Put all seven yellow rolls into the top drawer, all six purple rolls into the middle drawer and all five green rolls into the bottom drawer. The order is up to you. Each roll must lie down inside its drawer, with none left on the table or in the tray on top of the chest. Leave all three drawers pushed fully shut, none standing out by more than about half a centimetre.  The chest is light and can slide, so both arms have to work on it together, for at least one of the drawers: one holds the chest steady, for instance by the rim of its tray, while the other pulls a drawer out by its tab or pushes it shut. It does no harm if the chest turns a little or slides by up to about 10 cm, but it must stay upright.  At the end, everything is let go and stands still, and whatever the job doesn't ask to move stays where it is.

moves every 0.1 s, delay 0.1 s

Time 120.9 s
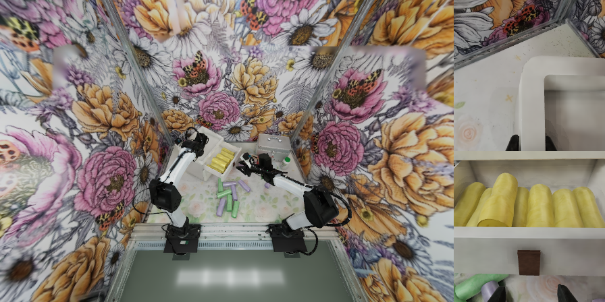C550 R520674369416534542546502589044 L435661379440568543549489586018

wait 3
R494502502501501499500
R487503504501502499500
R483503508
R480504511
R479502515
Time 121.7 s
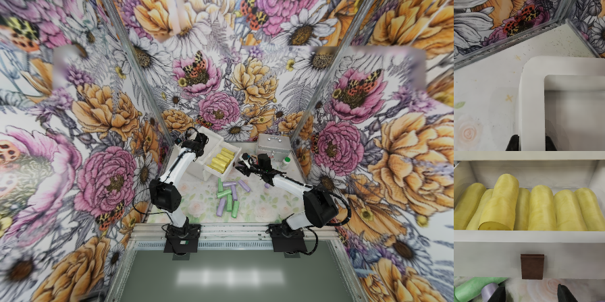C550 R518675369416534543546502589044 L435661379440568543549489586018

R479498516
R478496516
R477497516
R472498519
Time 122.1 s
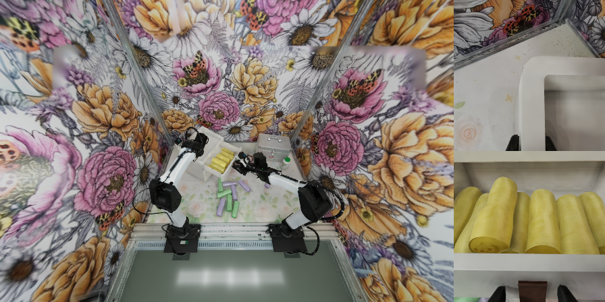C550 R513676372417535543546502589044 L435661379440568543549489586018

R467499522
R460498525
R456499527
R454500528
